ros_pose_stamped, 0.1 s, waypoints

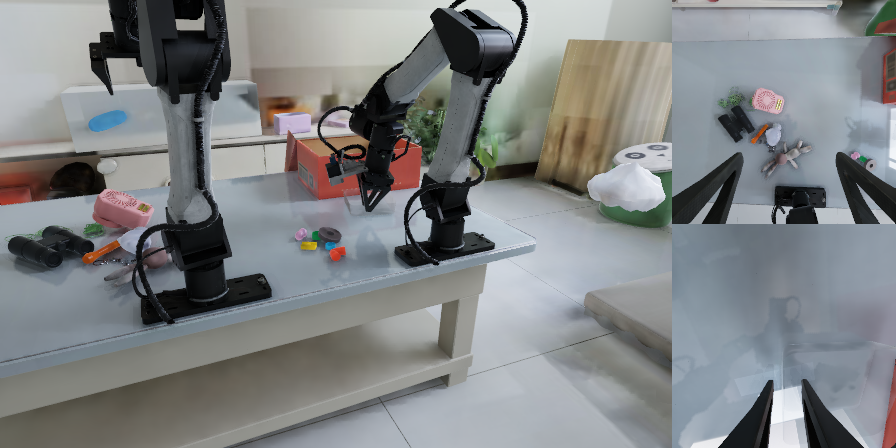R 226 -170 31, 13 15 -98, 96 -25 9, 29. L 274 281 310, 49 2 -87, 2 -100 -2, 94. Camera -644 272 396, 85 -35 -39, -38 -92 0
right_pose: {position: {x: 0.2261, y: -0.1696, z: 0.0312}, orientation: {x: -0.783, y: -0.614, z: -0.098, w: 0.017}}
right_gripper: {position: 0.0289}
left_pose: {position: {x: 0.2740, y: 0.2807, z: 0.3098}, orientation: {x: -0.967, y: -0.006, z: -0.253, w: 0.010}}
left_gripper: {position: 0.0940}

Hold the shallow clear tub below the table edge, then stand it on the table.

right_pose: {position: {x: 0.2199, y: -0.1702, z: 0.0201}, orientation: {x: -0.784, y: -0.614, z: -0.091, w: 0.022}}
right_gripper: {position: 0.0096}
left_pose: {position: {x: 0.2782, y: 0.2735, z: 0.3031}, orientation: {x: -0.967, y: -0.006, z: -0.253, w: 0.010}}
